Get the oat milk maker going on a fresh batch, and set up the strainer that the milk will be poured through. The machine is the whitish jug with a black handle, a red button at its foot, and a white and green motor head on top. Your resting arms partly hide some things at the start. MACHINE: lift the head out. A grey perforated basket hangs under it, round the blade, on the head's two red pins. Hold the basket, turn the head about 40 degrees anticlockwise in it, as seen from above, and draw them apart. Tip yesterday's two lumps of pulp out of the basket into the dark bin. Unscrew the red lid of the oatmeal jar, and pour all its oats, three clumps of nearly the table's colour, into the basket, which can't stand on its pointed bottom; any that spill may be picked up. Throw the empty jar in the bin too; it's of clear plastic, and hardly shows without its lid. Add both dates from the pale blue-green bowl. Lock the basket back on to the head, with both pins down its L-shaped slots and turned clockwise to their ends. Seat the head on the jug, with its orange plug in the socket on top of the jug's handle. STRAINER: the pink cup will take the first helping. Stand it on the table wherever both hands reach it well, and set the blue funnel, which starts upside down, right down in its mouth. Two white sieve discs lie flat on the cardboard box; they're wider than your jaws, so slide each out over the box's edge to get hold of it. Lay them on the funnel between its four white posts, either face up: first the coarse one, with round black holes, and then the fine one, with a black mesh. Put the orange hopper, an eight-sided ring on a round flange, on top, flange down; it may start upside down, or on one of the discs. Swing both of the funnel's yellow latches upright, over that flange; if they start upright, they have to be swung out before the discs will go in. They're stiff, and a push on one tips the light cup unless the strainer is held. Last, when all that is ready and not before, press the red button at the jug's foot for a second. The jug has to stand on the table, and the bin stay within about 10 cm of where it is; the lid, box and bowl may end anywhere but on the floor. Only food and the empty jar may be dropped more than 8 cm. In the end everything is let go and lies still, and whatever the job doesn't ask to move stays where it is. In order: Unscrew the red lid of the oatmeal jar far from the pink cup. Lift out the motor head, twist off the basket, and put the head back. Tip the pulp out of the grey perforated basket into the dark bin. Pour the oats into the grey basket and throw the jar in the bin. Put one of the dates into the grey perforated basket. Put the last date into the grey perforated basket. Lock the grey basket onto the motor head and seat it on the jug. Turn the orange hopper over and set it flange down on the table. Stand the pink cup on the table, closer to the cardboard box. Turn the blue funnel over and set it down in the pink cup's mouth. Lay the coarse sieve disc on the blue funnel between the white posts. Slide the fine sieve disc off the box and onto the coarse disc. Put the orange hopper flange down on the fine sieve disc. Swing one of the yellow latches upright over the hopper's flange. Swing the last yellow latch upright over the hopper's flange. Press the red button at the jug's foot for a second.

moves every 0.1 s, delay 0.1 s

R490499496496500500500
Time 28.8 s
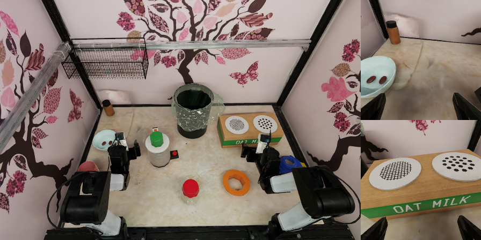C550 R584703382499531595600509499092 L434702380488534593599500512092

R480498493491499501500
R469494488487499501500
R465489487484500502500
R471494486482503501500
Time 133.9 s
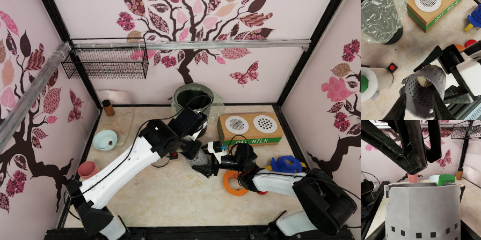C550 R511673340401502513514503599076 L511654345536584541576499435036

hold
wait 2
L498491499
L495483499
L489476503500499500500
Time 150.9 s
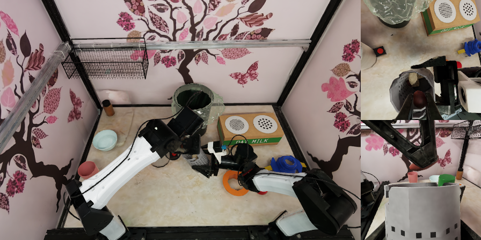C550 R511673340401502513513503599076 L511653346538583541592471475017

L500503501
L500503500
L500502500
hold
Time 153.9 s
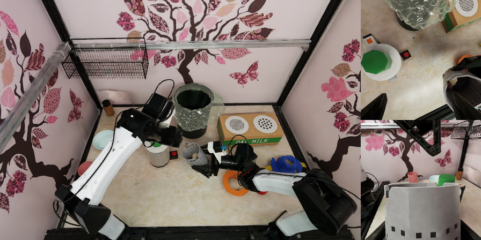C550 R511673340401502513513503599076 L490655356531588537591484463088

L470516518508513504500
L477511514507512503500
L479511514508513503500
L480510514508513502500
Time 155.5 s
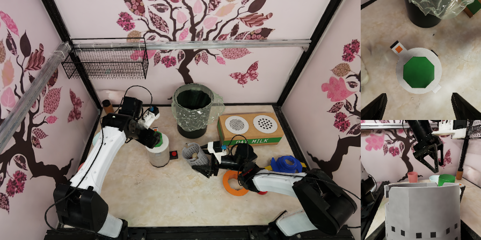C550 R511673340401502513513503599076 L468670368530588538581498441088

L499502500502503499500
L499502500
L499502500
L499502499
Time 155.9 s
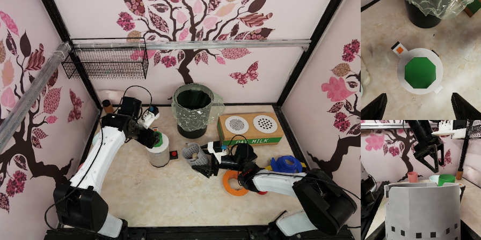C550 R511673340401502513513503599076 L468670368530587538580499440088

hold
L500498499
L500496500
L500496500
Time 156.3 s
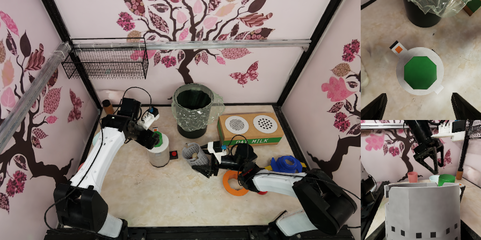C550 R511673340401502513513503599076 L467671368531587538579498439088

L500498499
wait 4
L502505502
L503509504
L507517508
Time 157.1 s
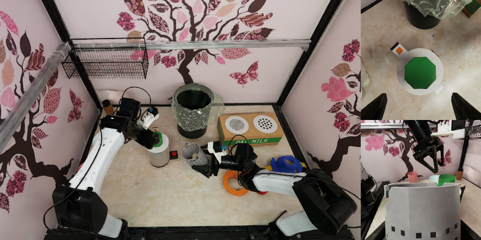C550 R511673340401502513513503599076 L467671368532586539579499439088

L510522512
L509518511
L509520513
L509520513
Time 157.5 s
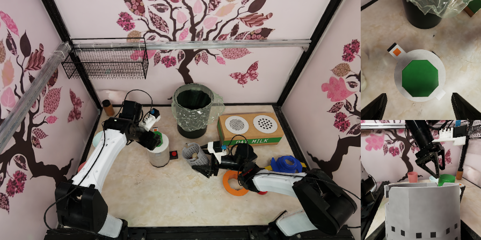C550 R511673340401502513513503599076 L469675370532586539579498438088

L508520512
L507520511
L505517511
L505516510
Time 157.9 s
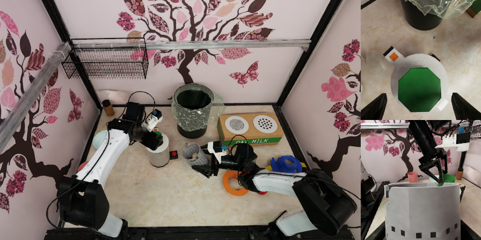C550 R511673340401502513513503599076 L470679372533586540579498438088

L505516509498498502500
L504515507498498502500
L504516507498498502500
L504516506498498502500
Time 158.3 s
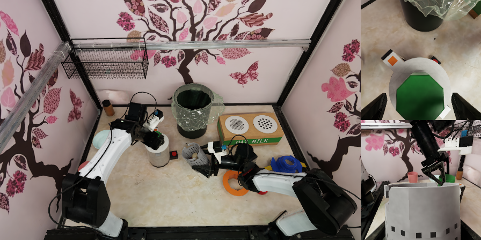C550 R511673340401502513513503599076 L472681374533585540579498439088

L503516506498499502500
L503514505498499502500
L502511504498499502500
L501510503498499502500
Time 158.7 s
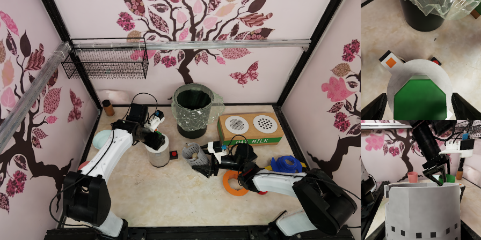C550 R511673340401502513513503599076 L472682374533585540579498439088

L501510503498499502500
L501510503498499502500
L501509502
L500505501
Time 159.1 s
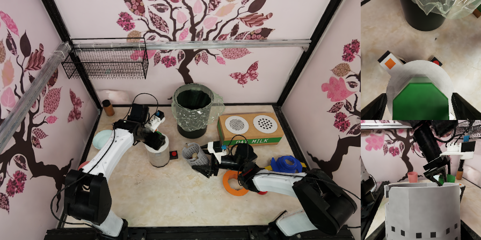C550 R511673340401502513513503599076 L472684375532586539579498439088

hold
hold
hold
hold
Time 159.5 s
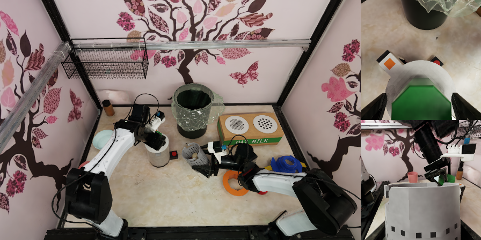C550 R511673340401502513513503599076 L472685375531587539580499439088

L502501500500500500460
L503502500500500500460
L502502500500500500460
L501502500500500500460
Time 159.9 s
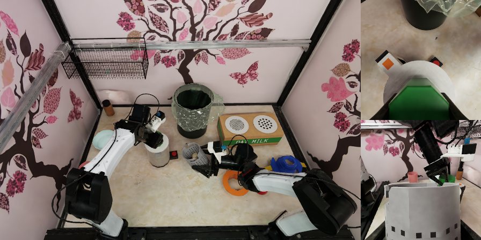C550 R511673340401502513513503599076 L473685375531587539580498440056

L501502500500500500460
L501502500500500500460
L501496500
L501491500
L501479500
L501466500
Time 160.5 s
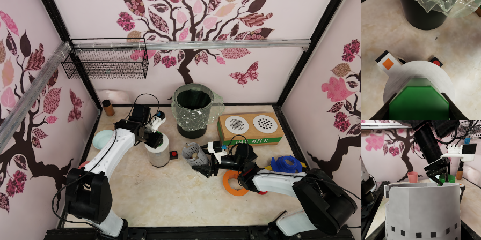C550 R511673340401502513513503599076 L473685375531587539580499440056

L503453498
L506442496502499497490
L512438489501496494490
L517438483500494491490
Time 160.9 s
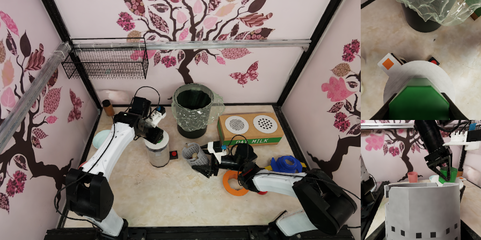C550 R511673340401502513513503599076 L474675375530587538580498440056

L523440473497491488490
L528439466496488485490
L531437459496485482490
L532433455497483479490
